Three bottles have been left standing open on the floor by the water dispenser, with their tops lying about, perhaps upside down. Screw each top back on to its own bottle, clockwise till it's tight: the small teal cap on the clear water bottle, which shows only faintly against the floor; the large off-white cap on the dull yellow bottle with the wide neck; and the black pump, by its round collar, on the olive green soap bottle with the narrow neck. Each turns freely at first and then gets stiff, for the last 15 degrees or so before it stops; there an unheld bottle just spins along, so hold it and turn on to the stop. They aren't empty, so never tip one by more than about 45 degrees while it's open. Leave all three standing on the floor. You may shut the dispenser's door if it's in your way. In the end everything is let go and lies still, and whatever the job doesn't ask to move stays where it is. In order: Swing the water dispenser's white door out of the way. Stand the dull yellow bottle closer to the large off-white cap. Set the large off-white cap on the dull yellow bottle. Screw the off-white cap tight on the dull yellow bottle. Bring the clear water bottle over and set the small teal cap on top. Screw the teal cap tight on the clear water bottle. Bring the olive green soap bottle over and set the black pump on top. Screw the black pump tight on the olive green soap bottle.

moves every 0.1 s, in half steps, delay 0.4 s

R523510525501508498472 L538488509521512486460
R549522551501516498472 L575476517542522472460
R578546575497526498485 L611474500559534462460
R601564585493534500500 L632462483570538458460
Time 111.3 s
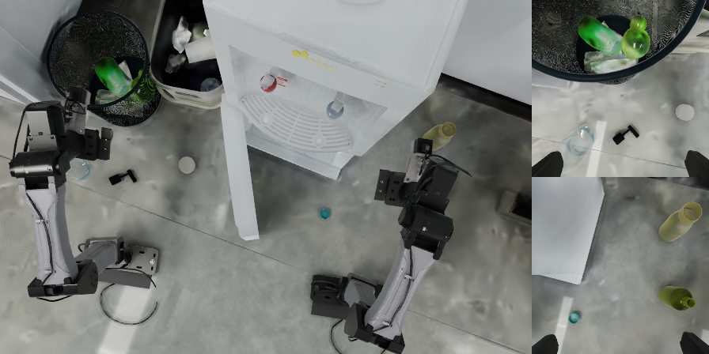C582 R578787290506589546599501485092 L404785315508588547598500483092

R610576590491538498500 L644462464577542456469
R613578589490540497500 L647466459577544453488
R611572592492538497500 L651468452577548448500
R611562595497536498500 L653462449577552443500
R607550590502532497500 L653458439575558442500
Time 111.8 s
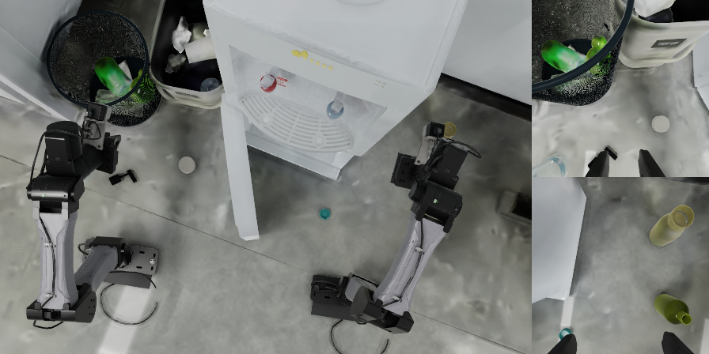C582 R589798301509592538597501474065 L422790310532572562592491463013

R602546584506528495500 L649452431573560440500
R581544559505522496500 L632452427565556444500
R561544539501516498500 L616458425559550449500
R539524522501512498500 L591472434546540457500
R526504515502508497500 L579488440536534467500
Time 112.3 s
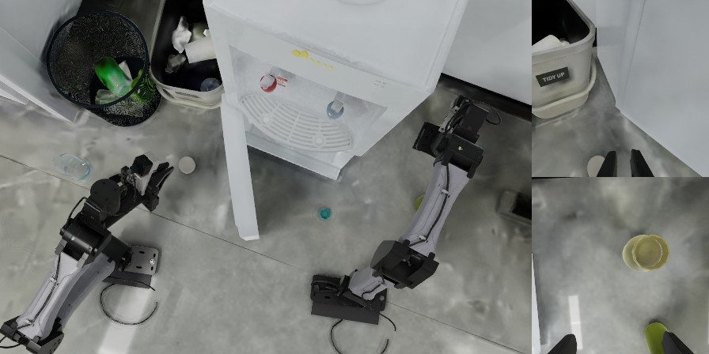C582 R608816318513595529590500457065 L453798293575534557563490423012

R518490509505506496500 L554496466523520480500
R517486508505506496500 L537500485515510491500
R515490507502506497500 L517480498513502490500
R515490507502506497500 L508470503511498489500
R513494503502506497500 L502470504511498489500
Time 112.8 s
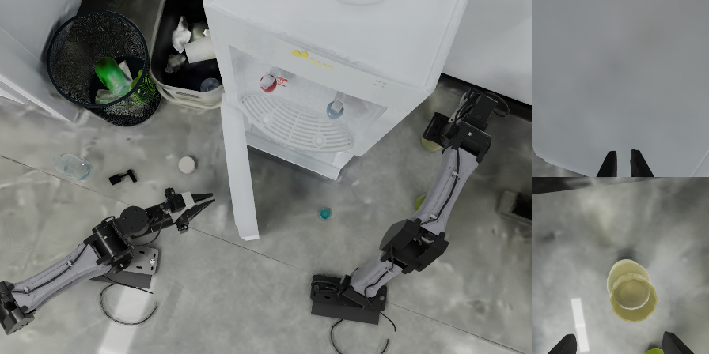C582 R614823322514595527588501453065 L472806279593515534535496406012

R508504499 L499474504510498490500
R504508498 L499478504509498492500
R501508498 L500480503507498490500
R498506499 L500484503506498492500
R498506499 L499488504504498495500
